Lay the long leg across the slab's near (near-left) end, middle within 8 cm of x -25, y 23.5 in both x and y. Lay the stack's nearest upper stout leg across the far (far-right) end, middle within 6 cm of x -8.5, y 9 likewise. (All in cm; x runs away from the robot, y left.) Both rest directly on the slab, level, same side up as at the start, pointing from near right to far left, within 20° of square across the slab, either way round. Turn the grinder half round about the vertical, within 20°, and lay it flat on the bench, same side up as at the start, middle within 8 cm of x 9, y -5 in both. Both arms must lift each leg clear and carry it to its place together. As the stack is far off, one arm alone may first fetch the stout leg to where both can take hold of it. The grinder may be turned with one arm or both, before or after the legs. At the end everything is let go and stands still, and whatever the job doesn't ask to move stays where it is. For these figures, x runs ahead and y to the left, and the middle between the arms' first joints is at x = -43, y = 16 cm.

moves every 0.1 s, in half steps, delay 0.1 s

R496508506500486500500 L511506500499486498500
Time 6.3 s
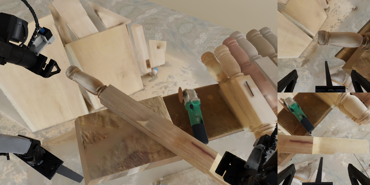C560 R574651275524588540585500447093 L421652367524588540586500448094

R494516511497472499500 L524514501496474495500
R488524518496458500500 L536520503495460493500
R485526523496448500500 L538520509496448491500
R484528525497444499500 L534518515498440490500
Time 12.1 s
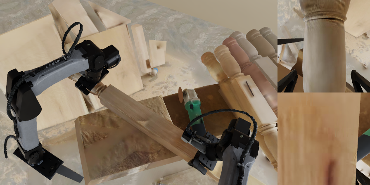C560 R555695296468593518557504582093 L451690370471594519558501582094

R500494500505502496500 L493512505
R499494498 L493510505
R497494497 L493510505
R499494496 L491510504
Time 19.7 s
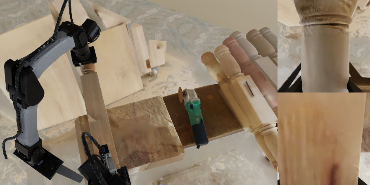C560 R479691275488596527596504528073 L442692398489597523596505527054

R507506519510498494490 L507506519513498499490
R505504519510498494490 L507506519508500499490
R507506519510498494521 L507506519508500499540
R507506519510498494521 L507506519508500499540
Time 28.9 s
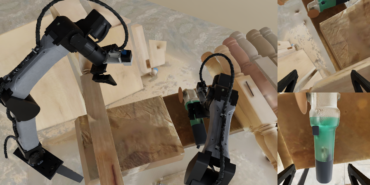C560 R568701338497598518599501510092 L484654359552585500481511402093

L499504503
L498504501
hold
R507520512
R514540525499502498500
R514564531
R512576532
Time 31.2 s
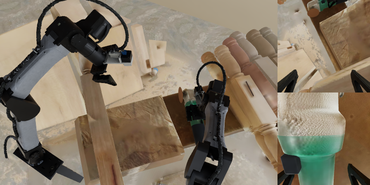C560 R571720344499598520600500509092 L484655359552586500481511402093

R494520502
R494516500
R496508501
hold
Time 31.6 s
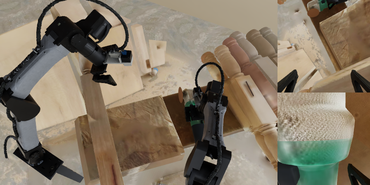C560 R570722344498598518600500509092 L484655359552586500481511402093

R503498501500502500460
R503498501500500500460
R503498501500500500460
R507496502502500499460
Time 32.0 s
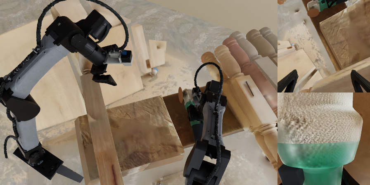C560 R569722344497598517600501509058 L484655359552586500481511402093

R507496502502500499460
R505496502502500499460
R503496503
R503496503
R501496504
R501496504
R501496504
R501496504
R501496504
R501498504
R501498504
R501496504
R501496504
R501498504
R501498504
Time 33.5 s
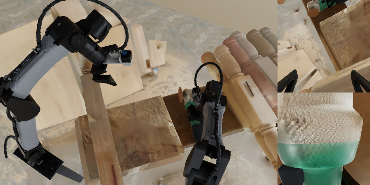C560 R569722344497598517600501509058 L484655359552586500481511402093

R501468504
R501440504504500499490
R506402500509512496490
R511364496516522496490
R518336491524536495490
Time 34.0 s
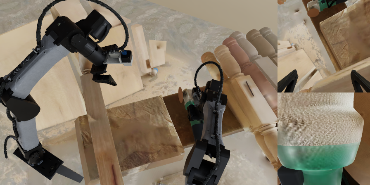C560 R569722344497599515600502508058 L484655359552586500481511402093

R517338494525534492490
R515344501527526492490
R514348508529516491490
R510350509531510490490
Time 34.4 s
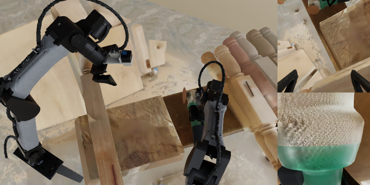C560 R571721341499599511600501496058 L484655359552586500481511402093

R505350513531506492490
R501350515531504492490
R501354515531504492490
R508336510535518491490
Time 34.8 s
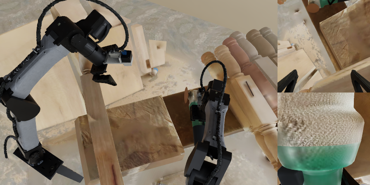C560 R571717341500599513600501493058 L484655359552586500481511402093

R509354512533516491490
R513358506533528491490
R517370500529536493490
R517384494526546494490
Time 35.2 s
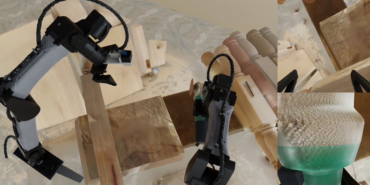C560 R572702341504597522598500482058 L484655359552586500481511402093

R516390492526552494490
R514396492526556494490
R511400496528556494490
R509408496526558494490
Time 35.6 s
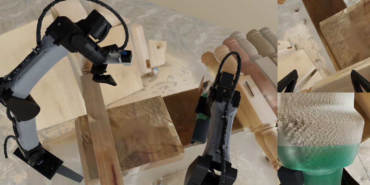C560 R573695338509597523590502457058 L484655359552586500481511402093

R507418497526558494490
R502428499524558495490
R496434501522558496490
R495436504523558498490
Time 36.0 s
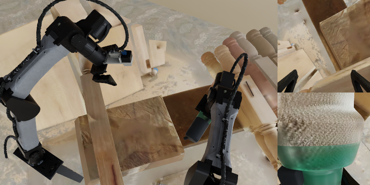C560 R573692335513597520575504434058 L484655359552586500481511402093

R497436503525558497490
R501434504526558494490
R508434503525558492490
R510434503525558492490
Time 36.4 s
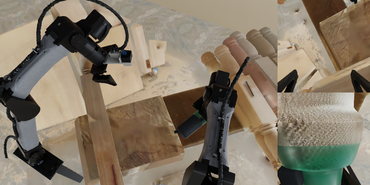C560 R570692334514597518554507416058 L484655359552586500481511402093

R510438505525560492490
R511438506526560494490
R514440509526560494490
R516440513528558494490
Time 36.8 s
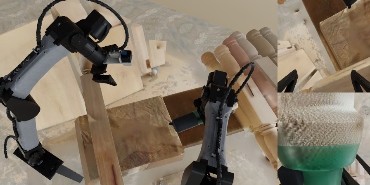C560 R569692332515598515528510404058 L484655359552586500481511402093

R519440516529558491490
R521444522529558491490
R523448526531558490490
R524452529531558490490
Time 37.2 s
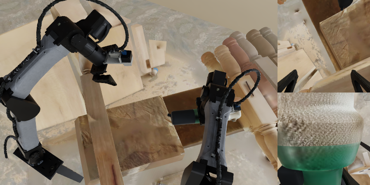C560 R569691332516598514500515401058 L484655359552586500481511402093

R527458530529556491490
R530464533529556491490
R532468537529556491490
R532486537526558490490
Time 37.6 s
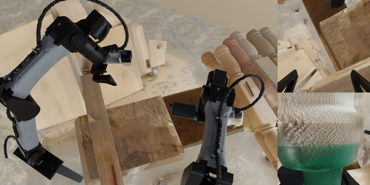C560 R570689333518597516473521406058 L484655359552586500481511402093

R533502541524558491490
R533532545517554489490
R533558552514552486490
R529576553507542484490
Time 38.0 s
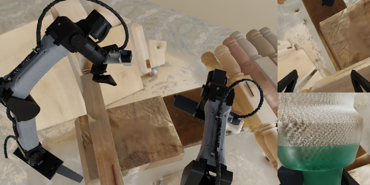C560 R571694334520597514449522417058 L484655359552586500481511402093

R527580552504532481490
R526560544503522480490
R526550539502516478490
R529536536504514477490
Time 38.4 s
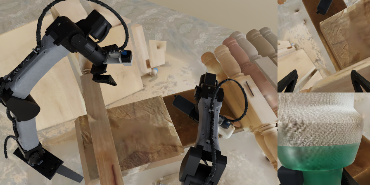C560 R571710338520598507439518423058 L484655359552586500481511402093

R530528533503512475490
R531518531504510477490
R530512527502508478490
R528508523502506478490
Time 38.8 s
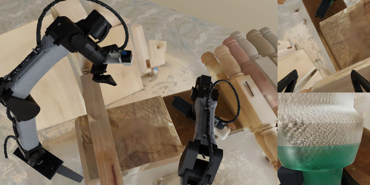C560 R571718340521598505435518426058 L484655359552586500481511402093

R527504520502504478490
R525502514500504477490
R524500512498502479490
R524500512498502479490
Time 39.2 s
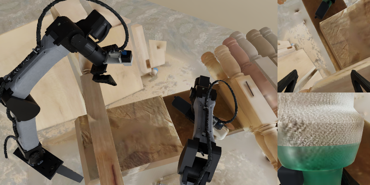C560 R571721342522597504434518427058 L484655359552586500481511402093

R525500510498500479490
R524500508498500479490
R524500508498500479490
R524500508498500479490
R524500508498500479490
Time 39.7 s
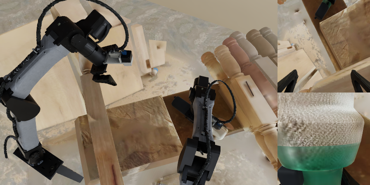C560 R571722342522597504434518428058 L484655359552586500481511402093

R524498508499500481536
R524500508499500481536
R524500506497500482531
R505530481486500492500
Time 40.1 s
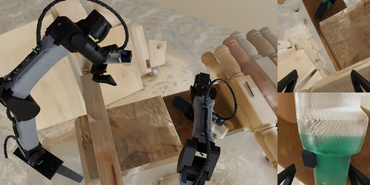C560 R574717346530595509435527429093 L484655359552586500481511402093

R504536477486500497500
R502538478487502501500
R501538480488500502500
R497534482489500504500
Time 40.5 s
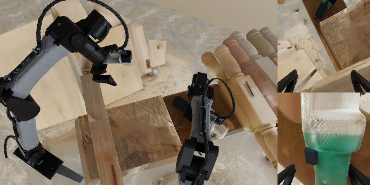C560 R574718346534594508437529428093 L484655359552586500481511402093

R494530485490500506500
R494526485491500505500
R493526488492500507500
R494522490494500507500
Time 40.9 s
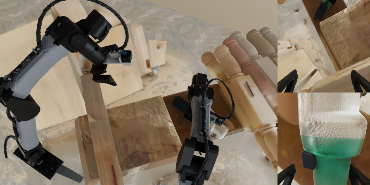C560 R575719345533594506436528428093 L484655359552586500481511402093

R493514494496500506500
R492506495
R490500497
R493498498
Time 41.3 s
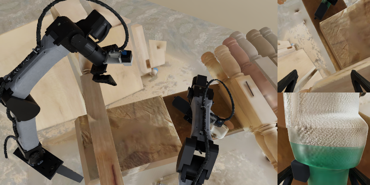C560 R575721344532595505436525428093 L484655359552586500481511402093

R494498500
R496498501
hold
hold
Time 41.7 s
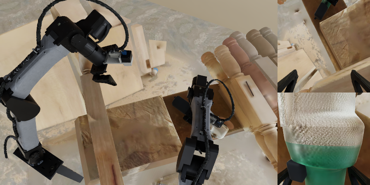C560 R574721344531595504435524427093 L484655359552586500481511402093

R501496502
R501496502
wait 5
R492472501501494497500
R483446500503490497500
R483418494508482503500
R480388493512474508500
R493388492519468521500
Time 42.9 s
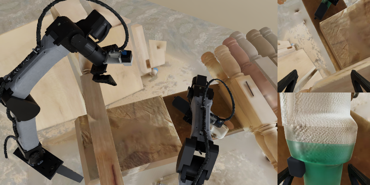C560 R572717343529596505438523424093 L484655359552586500481511402093

R505408490520468529500
R515440483518466536500
R520464479515466539500
R511468483516464541500
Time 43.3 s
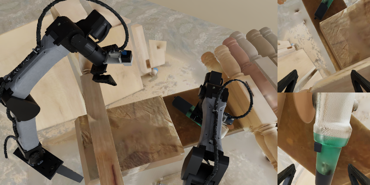C560 R576707341513598517444521420093 L484655359552586500481511402093

R500460489518462542500
R491456499518424519500
R484466508518386495500
R481488505512356476500
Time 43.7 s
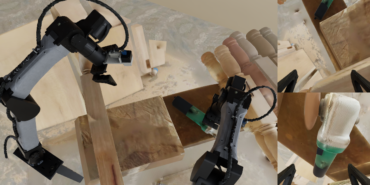C560 R580702338496597523464520409093 L484655359552586500481511402093

R479492508512340465500
R486492508515334460500
R489492511516330457500
R489492511516328457500
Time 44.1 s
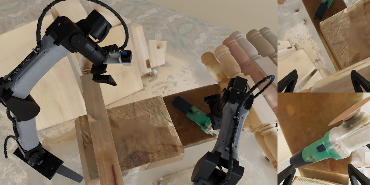C560 R579702338493597522538523411093 L484655359552586500481511402093

R489492511516328457500
R492492512518326457500
R492492514518326457500
R492492514518328457500
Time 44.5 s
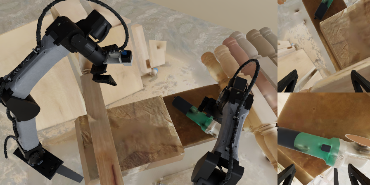C560 R578702337493598521594514468093 L484655359552586500481511402093

R492492514518328457500
R492492514518328457500
R492492514519326456500
R492492514516372468500
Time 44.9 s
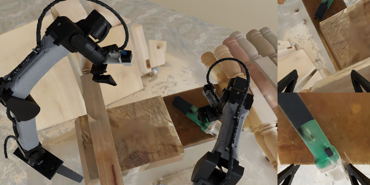C560 R578702337494598521589496546093 L484655359552586500481511402093

R492492514512418480500
R492492514509456490500
R492492514509476495500
R492492514507486497500
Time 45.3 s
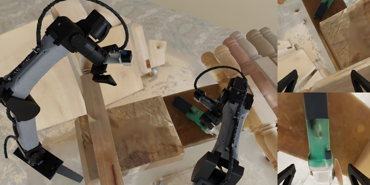C560 R578702337494597521570489571093 L484655359552586500481511402093

R492492514506490500500
R491492510504494500500
R495492508
R496494506
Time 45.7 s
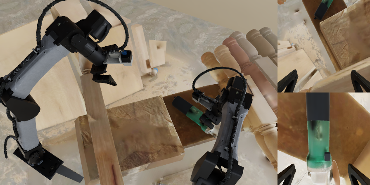C560 R577702338494597522566487574093 L484655359552586500481511402093

R498494505
R499496503
hold
hold
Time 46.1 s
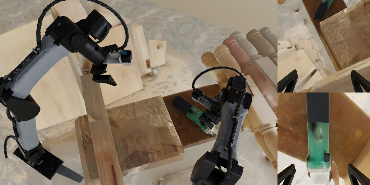C560 R577701339493597524566486574093 L484655359552586500481511402093

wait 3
R491520505497502503500
R484540513493502505500
R477564518490502506500
R476578520488502507500
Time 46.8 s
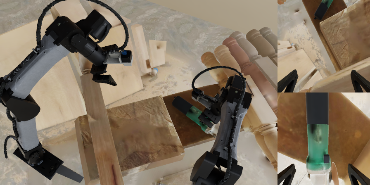C560 R576703341493597523566487574093 L484655359552586500481511402093

R480574514487502505500
R489562511491502504500
R497546510
R501540508
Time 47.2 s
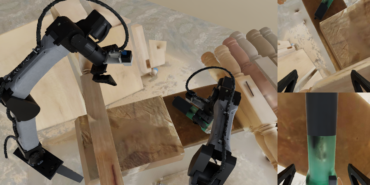C560 R573713343490598518566493575093 L484655359552586500481511402093

R500540506
R498540501
R495546498493502503500
R494548496491502504500
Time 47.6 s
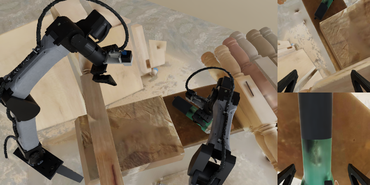C560 R573714345491597521567491574093 L484655359552586500481511402093

R493550494491502504500
R493548494493500503500
R494542496494500500500
R495538493494500500500
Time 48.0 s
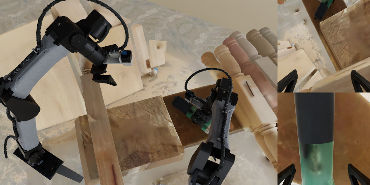C560 R573717345490598519567492574093 L484655359552586500481511402093

R496530495494500500500
R497530493492500501500
R498528490492502501500
R499526492494502500500
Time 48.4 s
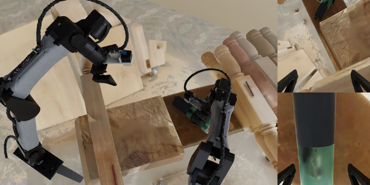C560 R572719345490598519567492574093 L484655359552586500481511402093

R500522494
R497522493
R499518492
R500514494496500500460
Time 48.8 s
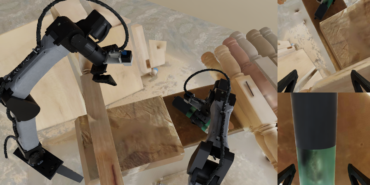C560 R572720345490598518567493574093 L484655359552586500481511402093

R502508495496500500460
R501502497498500501460
R505500502501500497460
R508500503501500497460
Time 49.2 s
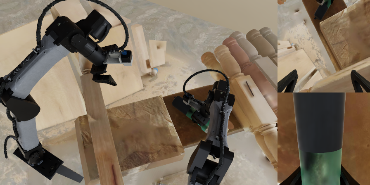C560 R571721344489598516567495574058 L484655359552586500481511402093

R505500502501500497460
R505500502
R505500502
R505500502
R503500503
R503500503
R503500503
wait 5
R503472503506500498490
R501446504510498498490
R501424504515508499490
R500404506517518500490
R499404509515532501490
R500406511514548503490
